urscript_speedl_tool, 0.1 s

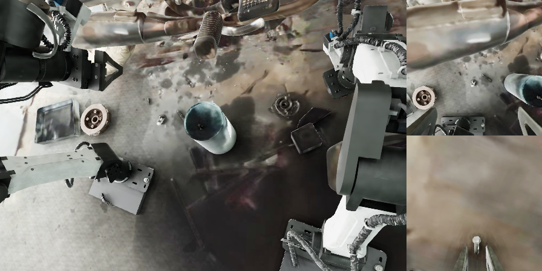R 144 698 307, -6 98 21, 95 -1 30, 22. L -346 398 283, 16 89 44, 94 1 -35, 94. Camera 712, -29 92 27, 95 30 0

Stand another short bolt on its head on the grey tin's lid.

speedl(in_tool([0.007, 0.003, -0.001, 0.00, 0.00, 0.00]), a=5) # right
rq_move(255) # right
speedl(in_tool([0.000, 0.000, 0.000, 0.00, 0.00, 0.00]), a=5) # left
rq_move(0) # left
